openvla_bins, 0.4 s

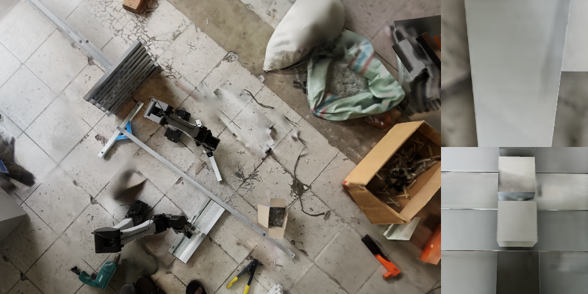R -184 458 1329, 53 42 74, -58 81 -4, 17. L -96 -47 1379, 2 5 100, -93 36 0, 62. Camera 1392, -1 -5 -100

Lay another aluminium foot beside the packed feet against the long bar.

128 128 128 128 128 128 0 128 128 128 128 128 128 168
